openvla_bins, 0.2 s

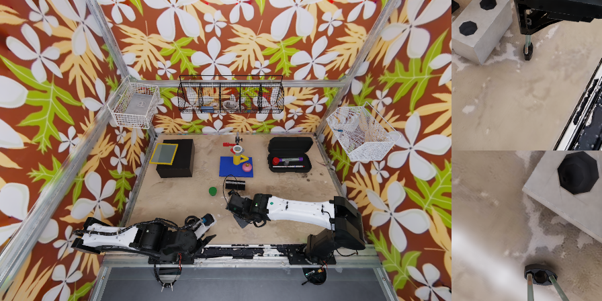R 77 298 798, -13 40 91, 80 -50 34, 7. L -62 318 694, 67 9 74, 52 66 -54, 52. Camera 896, -1 -63 -78

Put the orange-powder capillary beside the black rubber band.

128 129 131 127 130 126 10 128 128 128 128 128 128 144
